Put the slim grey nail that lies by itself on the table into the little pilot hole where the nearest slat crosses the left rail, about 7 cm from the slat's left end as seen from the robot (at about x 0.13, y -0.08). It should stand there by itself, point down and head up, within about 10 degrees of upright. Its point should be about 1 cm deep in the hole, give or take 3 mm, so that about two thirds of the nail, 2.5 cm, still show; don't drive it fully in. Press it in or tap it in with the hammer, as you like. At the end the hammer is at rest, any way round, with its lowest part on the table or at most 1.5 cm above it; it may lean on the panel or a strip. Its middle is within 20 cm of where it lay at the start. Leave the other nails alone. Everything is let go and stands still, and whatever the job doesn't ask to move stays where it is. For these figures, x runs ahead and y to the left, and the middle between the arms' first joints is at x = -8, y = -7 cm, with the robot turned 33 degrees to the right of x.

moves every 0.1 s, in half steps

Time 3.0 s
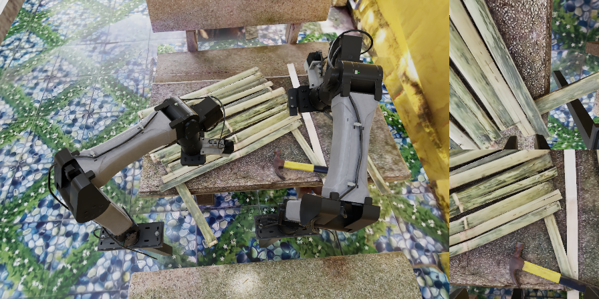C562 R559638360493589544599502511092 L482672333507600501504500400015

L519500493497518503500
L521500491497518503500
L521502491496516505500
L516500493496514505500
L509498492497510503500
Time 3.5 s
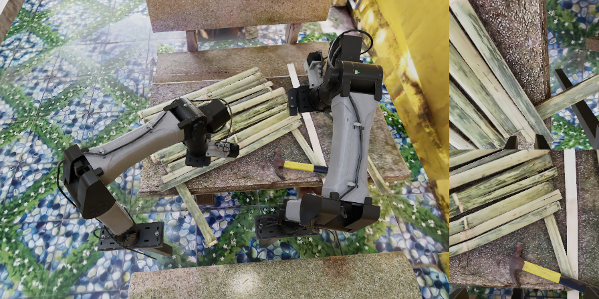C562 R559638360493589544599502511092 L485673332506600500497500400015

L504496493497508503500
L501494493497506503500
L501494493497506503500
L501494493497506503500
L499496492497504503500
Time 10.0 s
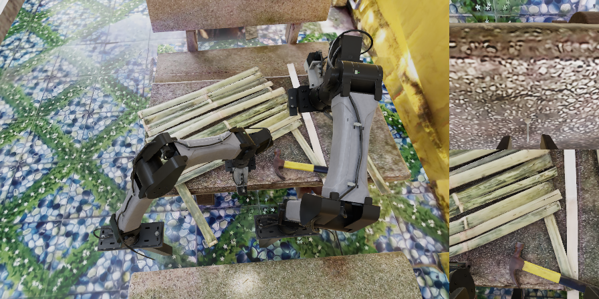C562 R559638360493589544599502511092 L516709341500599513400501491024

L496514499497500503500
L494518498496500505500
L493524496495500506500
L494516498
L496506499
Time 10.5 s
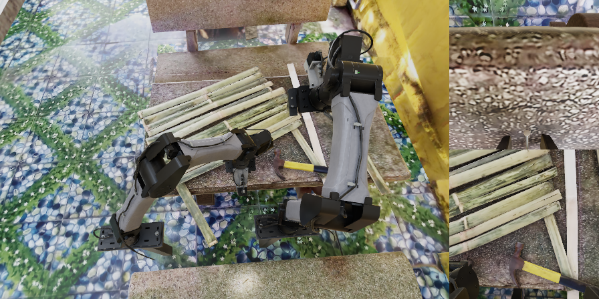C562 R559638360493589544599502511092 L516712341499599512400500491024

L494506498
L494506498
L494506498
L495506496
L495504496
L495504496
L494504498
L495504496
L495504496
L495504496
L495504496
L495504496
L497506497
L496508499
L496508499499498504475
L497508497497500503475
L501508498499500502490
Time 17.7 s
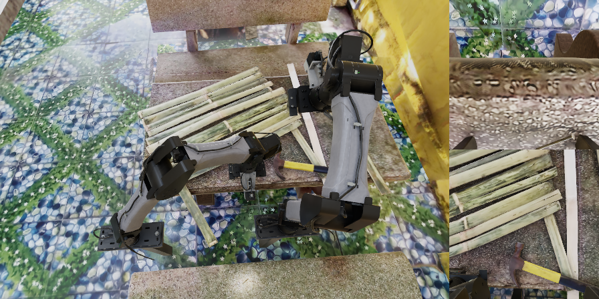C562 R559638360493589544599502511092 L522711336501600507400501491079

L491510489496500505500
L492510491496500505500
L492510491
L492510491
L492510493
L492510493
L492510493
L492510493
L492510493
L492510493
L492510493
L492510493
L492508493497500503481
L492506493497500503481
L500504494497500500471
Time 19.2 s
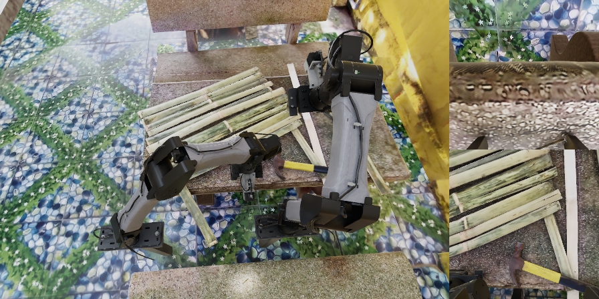C562 R559638360493589544599502511092 L521711335498600506400499490057

L501504498498500499481
L501500498498502499490
hold
hold
hold
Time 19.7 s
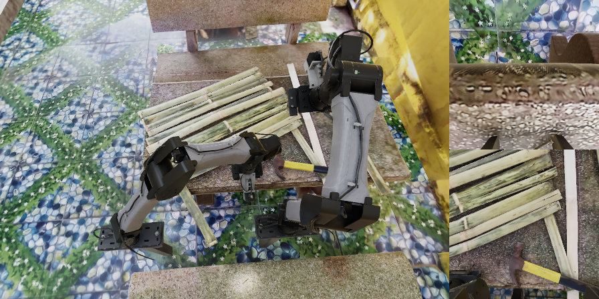C562 R559638360493589544599502511092 L521711335498600506401499490043

L503502500500502497484
L503502500500502497484
L503502503500502497491
L505502504
L503502503
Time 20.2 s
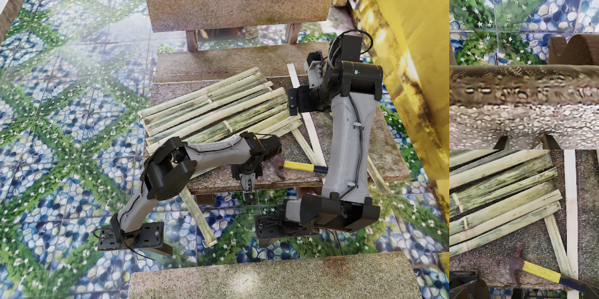C562 R559638360493589544599502511092 L521711334498600505401498490028

L505502504
L505502504500502497488
L505502504500502497488
L505502504503502497494
L506502505
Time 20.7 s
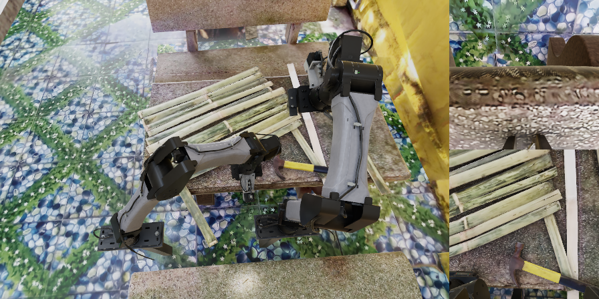C562 R559638360493589544599502511092 L521711334497600505401498490017

L506502505
L506502505
L506502505501502496492
L506502505501502496492
L508502507
L510502506502502494500
L510502506502502494500
L512502505502502494500
L510502506502502494500
L510502506502502494500
L510502506502502494500
L510502506502502494500
L510502506502502494500
L510502506502502494500
L510502506502502494500
L510502506502502494500
L510502506502502494500
L510502506502502494500
L512502505502502494500
L510502506502502494500
L510502506502502494500
L516502506502502494500
L520500507502502491500
L525500508502502491500
L530502508503504490500
L532500509503504490500
L533500507503504490500
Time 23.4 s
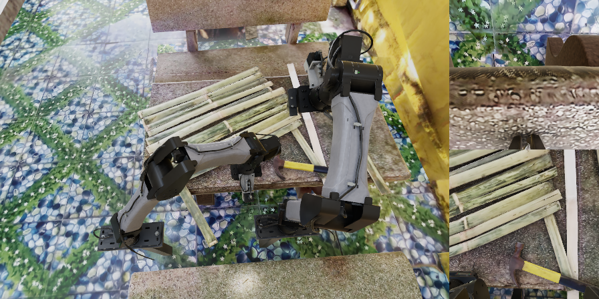C562 R559638360493589544599502511092 L520711334496600505401496490009

L535498509503504490500
L535496509505504488500
L532494509505504488516
L529492509505504488516
L526484512506502487509
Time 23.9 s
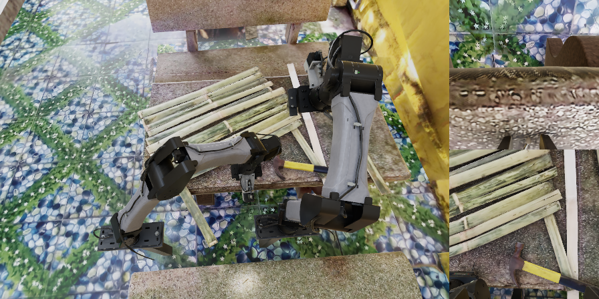C562 R559638360493589544599502511092 L520711334496600504401496490023

L521476515507500485500
L519470521509498484500
L513464527509498484500
L513464527509498484500
L515464526509498484500
L517464523509498484500
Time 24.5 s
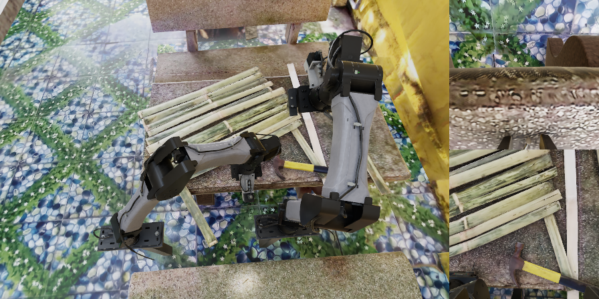C562 R559638360493589544599502511092 L520711334496600504401497490023

L517464523509498484500
L517464523507498485500
L517464523507498485500
L516466522507498485500
L510466519508500488500
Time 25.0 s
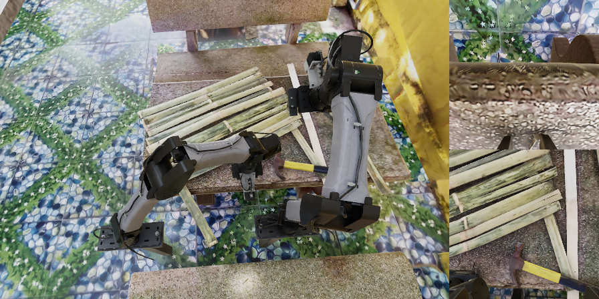C562 R559638360493589544599502511092 L522711335500600505401501489023

L504468514507500492500
L503474508504500495500
L502488504
hold
hold
hold
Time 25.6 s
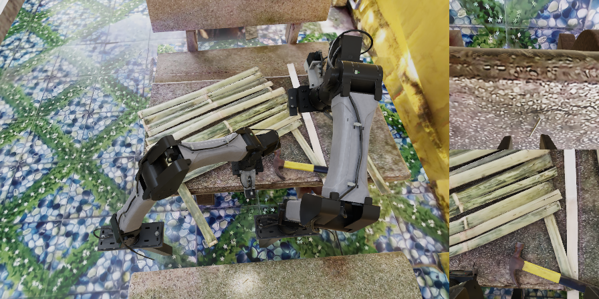C562 R559638360493589544599502511092 L522707336504600507401505489023

L504500495498504509528
L506502490495508515528
L507512485496508517515
L493540481493508520500
L480558475492506525500
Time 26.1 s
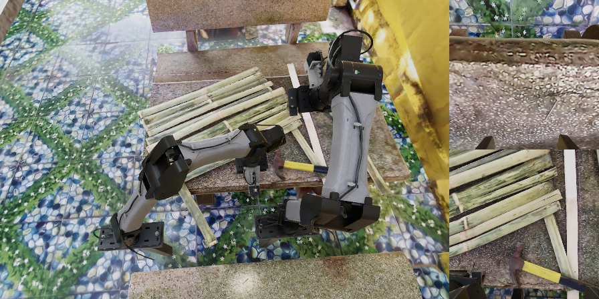C562 R559638360493589544599502511092 L526703337505600508401505491051

L480558477492504522500
L483550483494502519500
L488544487496502517500
L488540487495502515472
L488536487495502515472
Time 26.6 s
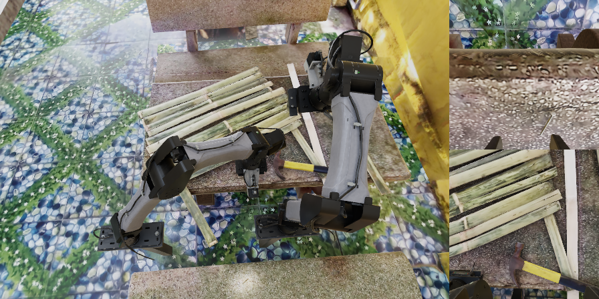C562 R559638360493589544599502511092 L525706337501600506400502492031

L488532487497502513484
L489532488497502513500
L489532488497502513500
L488530490497502513500
L491518492498502509485
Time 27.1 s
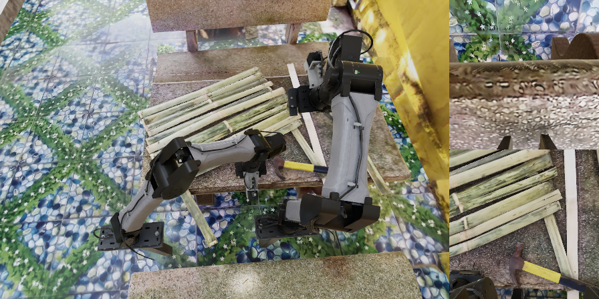C562 R559638360493589544599502511092 L524711335497600503400497493020

L494504498499500504485
L499496502502500501492
L500496503
hold
hold
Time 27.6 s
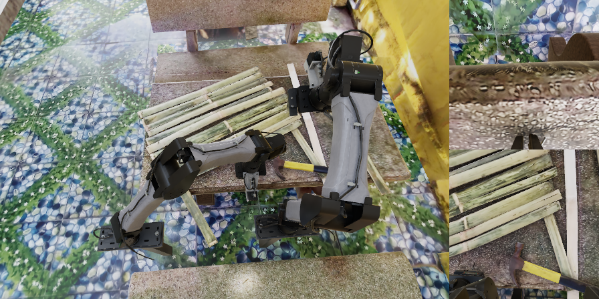C562 R559638360493589544599502511092 L524711335495600504400496493006

L500496500501500498519
L500492500501500498519
L499486504501490496510
L498480509502480494500
L497478513502474494500
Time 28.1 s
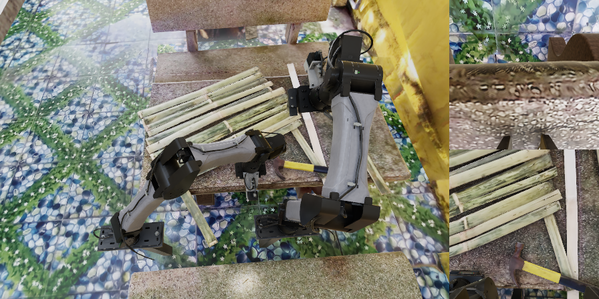C562 R559638360493589544599502511092 L523711335495600504401496490024

L494474519502472494500
L496474520502474494500
L497474519502480494500
L498478517502484494500
L497480513503488497500
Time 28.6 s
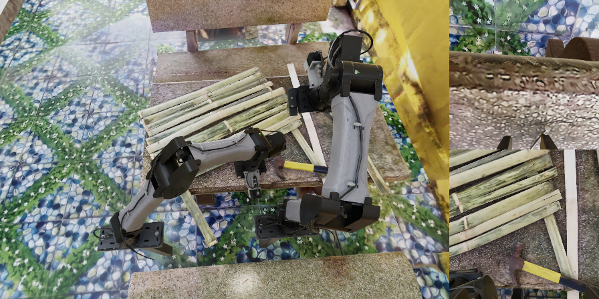C562 R559638360493589544599502511092 L523710336495600504402496482024

L498482511503490497500
L498482511502492494500
L498486509501492496500
L498486509501494496500
L499486507501496496500
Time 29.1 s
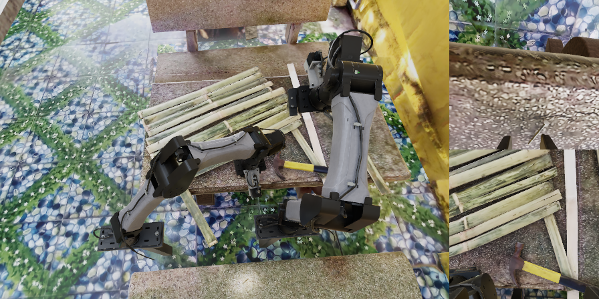C562 R559638360493589544599502511092 L523709337495600504402496478024

L500486503
L503488500
L503488500
L501492498
hold
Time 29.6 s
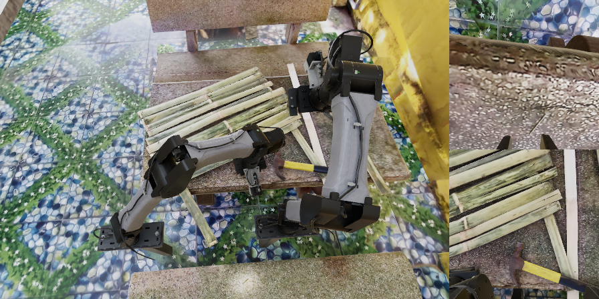C562 R559638360493589544599502511092 L523707338497600505403498478024

hold
L498506499
L498506499
L498506499
L500504500
hold
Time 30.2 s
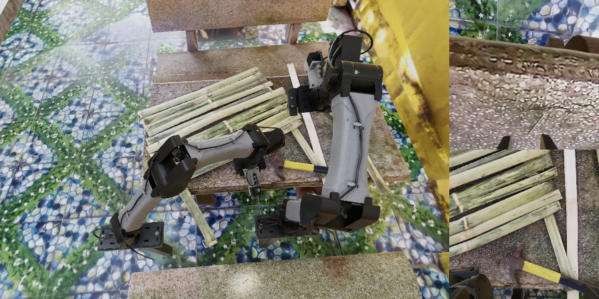C562 R559638360493589544599502511092 L523707338497600505403498478024

hold
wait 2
L506504490501500498534
L508504481503498497534
L507504482503498497518
L513502485
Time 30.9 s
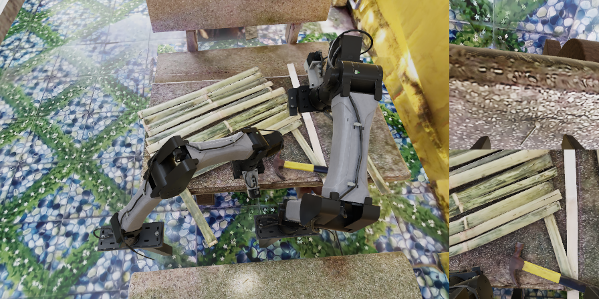C562 R559638360493589544599502511092 L521709336495600504403496477057

L519500487504500495500
L516500490
L514506493
L511512496501500498500
L508510497
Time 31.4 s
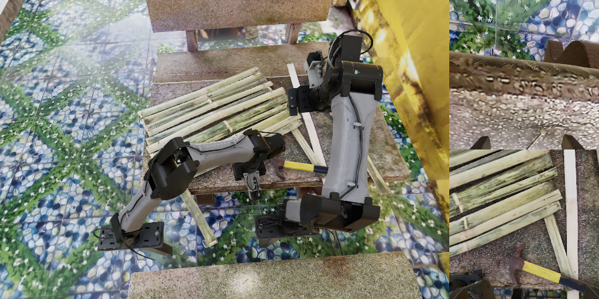C562 R559638360493589544599502511092 L523709335496600505403497477057

L508512497
L508516497499500502500
L507518495
L507520495
L507520495500500503477
L505520497500500503477
L505520497500500503487
